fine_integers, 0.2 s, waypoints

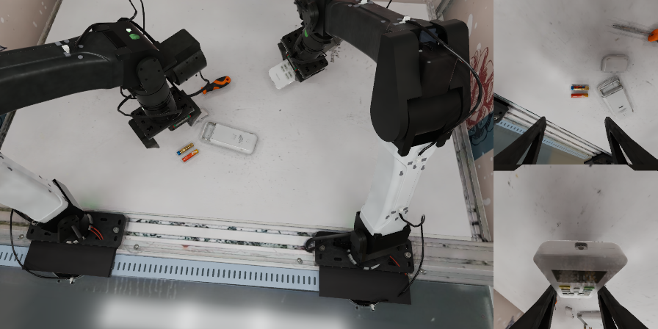R 418 -139 74, 26 18 -95, -75 -58 -32, 54. L 200 115 103, 2 -1 -100, 68 -73 2, 79. Camera -112 -70 700, 39 3 -92, 8 -100 0
41764,-13883,7371,-25531,12633,-2220,5449,20001,11451,10342,29083,11417,270,7919

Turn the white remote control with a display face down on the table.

41389,-13170,9905,-26304,9013,-4653,4002,19980,11471,10344,29093,11433,268,8018
